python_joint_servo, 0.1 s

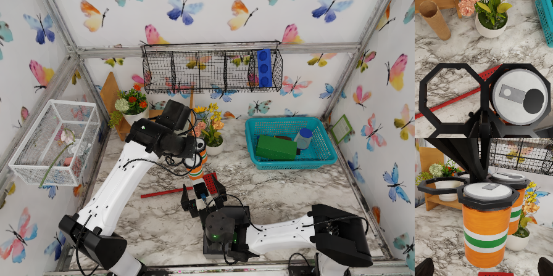R joints 81 101 54 48 63 -7, 234 87 237, 96 27 0, 27 -96 11, 90. L joints -30 91 107 -74 -3 -16, 325 130 300, 50 -20 -84, -25 -96 8, 7. Camera -132 63 886, 65 -1 -76, -2 -100 -1
right.servo_j([1.414, 1.770, 0.950, 0.829, 1.092, -0.126])
right.gripper.move(0.090)
left.servo_j([-0.523, 1.590, 1.875, -1.290, -0.052, -0.280])
left.gripper.move(0.007)

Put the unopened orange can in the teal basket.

right.servo_j([1.347, 1.810, 1.004, 0.805, 1.010, -0.101])
right.gripper.move(0.089)
left.servo_j([-0.524, 1.592, 1.873, -1.296, -0.053, -0.282])
left.gripper.move(0.000)
